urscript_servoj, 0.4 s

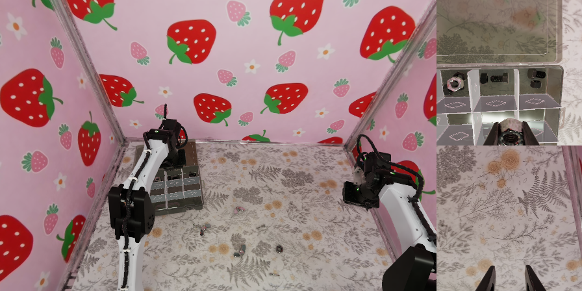R joints -13 94 81 -58 1 0, 357 -394 161, 31 -8 -95, -25 -97 0, 31. L joints -7 132 128 -71 -1 -18, 501 244 128, 26 -1 -97, 18 -98 6, 24. Camera -55 53 890, 67 2 -75, 3 -100 0
servoj([-0.2319, 1.6397, 1.4144, -1.0144, 0.0092, 0.0018]) # right
rq_move(171) # right
servoj([-0.1300, 2.3056, 2.2281, -1.2441, -0.0256, -0.3070]) # left
rq_move(190) # left

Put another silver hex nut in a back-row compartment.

servoj([-0.0726, 2.5131, 2.4198, -1.3334, -0.0308, -0.2656]) # left
rq_move(255) # left
